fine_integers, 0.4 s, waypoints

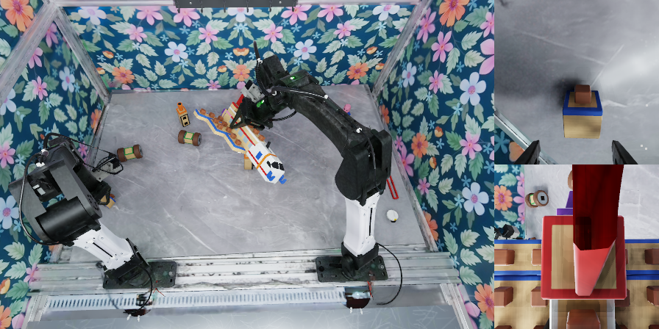R 371 16 232, 4 68 -73, 15 -73 -67, 32. L 232 465 58, 0 3 -100, -51 -86 -2, 54. Camera -148 10 877, 51 -2 -86, -3 -100 1
37070,1589,23227,-23923,-1561,-1155,3247,23204,46469,5751,-30062,8160,181,5373

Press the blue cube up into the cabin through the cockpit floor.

36855,1645,25880,-23360,-1860,-1767,0,22839,46212,3405,-30224,8180,309,5280
